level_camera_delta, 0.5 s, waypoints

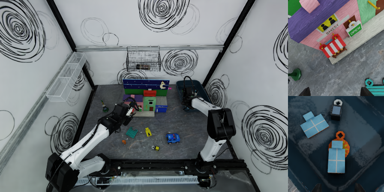R 374 787 570, 39 78 48, 80 -3 -60, 40. L -126 696 420, 10 70 70, 78 38 -50, 59. Camera 890, 0 77 64, 100 0 0

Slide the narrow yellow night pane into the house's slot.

R500446506506503500501 L589565463423445468501
